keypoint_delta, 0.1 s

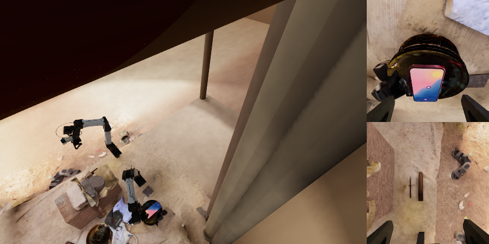R -1018 1352 935, -37 87 -33, -68 -1 73, 92. L -338 1623 422, 18 98 10, -70 6 71, 91. Camera 1818, 0 74 67, 100 0 0

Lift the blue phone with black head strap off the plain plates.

R500500500 L510522511509499508504498491
